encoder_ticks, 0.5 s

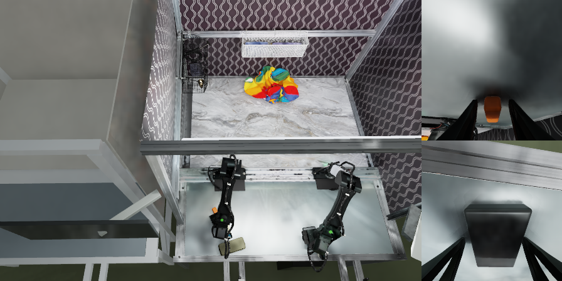R joints 156 126 95 -61 0 -32, -369 -131 21, 2 0 -100, -12 99 0, 94. L joints 170 106 64 -59 9 -35, -260 374 22, 23 11 -97, -45 89 0, 50. Camera -588 419 1592, 46 0 -89, -1 -100 0
3819,3477,3128,1357,2049,1679,94,3985,3251,2779,1377,2151,1647,50

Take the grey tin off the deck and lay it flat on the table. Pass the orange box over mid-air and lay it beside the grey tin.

3819,3479,3126,1363,2049,1682,94,3987,3253,2774,1386,2151,1651,49
